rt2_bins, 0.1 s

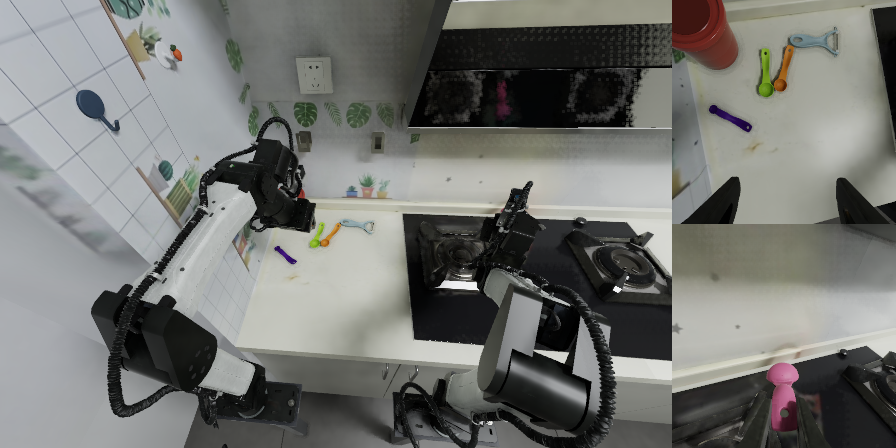R 411 -396 204, 87 -46 -17, -44 -88 18, 18. L 338 128 235, 42 -19 -89, -20 -97 12, 67. Camera -84 -16 718, 65 9 -75, 8 -100 -4

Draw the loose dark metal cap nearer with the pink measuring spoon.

0 132 118 127 132 129 123 255 126 130 127 130 128 128 72
